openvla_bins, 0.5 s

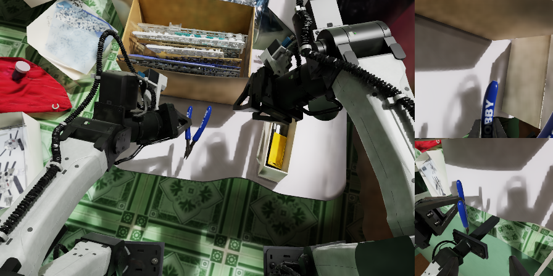R 78 -53 559, -58 24 78, 81 30 51, 46. L -50 -34 647, 65 -10 75, 73 -21 -65, 11. Camera 729, -2 -32 -95

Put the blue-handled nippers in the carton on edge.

122 132 137 132 126 123 122 128 128 128 128 128 127 0
